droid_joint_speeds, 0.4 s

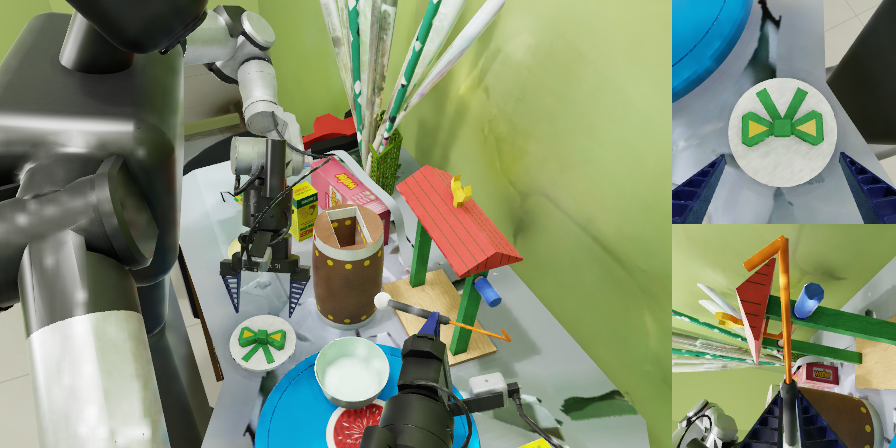R joints -21 -64 42 -84 -1 -50 35, 405 -158 224, 52 86 -3, 20 -15 -97, 13. L joints -54 60 -84 -129 61 42 114, 156 27 81, -17 -55 -82, -96 29 1, 96. Camera 169 -611 851, 14 73 -67, 98 -19 0

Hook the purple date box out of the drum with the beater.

[-0.04, 0.21, -0.37, -0.12, 0.53, -0.14, 0.82, 1.00, 0.00, 0.00, 0.00, 0.00, 0.00, 0.00, 0.00, 0.07]
